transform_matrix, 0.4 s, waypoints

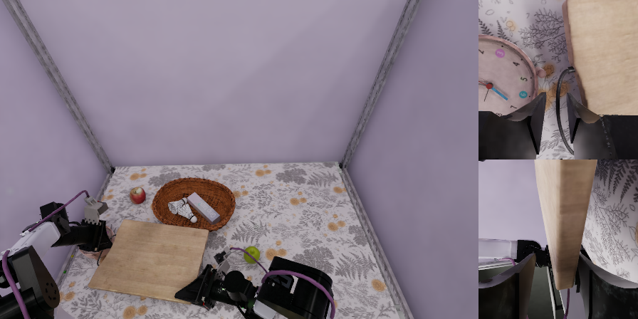R 152 111 85, 29 94 -18, -2 -18 -98, 51. L 329 413 73, 48 -36 -80, -32 -92 22, 25. Camera -75 -62 885, 71 0 -71, -2 -100 -1
right matrix: 0.957 -0.025 0.289 0.152 -0.288 -0.181 0.940 0.111 0.029 -0.983 -0.180 0.085; gripper: 0.051
left matrix: 0.818 -0.323 0.476 0.329 -0.151 -0.919 -0.363 0.413 0.555 0.225 -0.801 0.073; gripper: 0.025

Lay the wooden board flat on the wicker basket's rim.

right matrix: 0.956 -0.044 0.292 0.154 -0.294 -0.201 0.934 0.109 0.017 -0.978 -0.206 0.078; gripper: 0.008
left matrix: 0.827 -0.298 0.476 0.332 -0.135 -0.928 -0.346 0.413 0.545 0.222 -0.809 0.071; gripper: 0.000
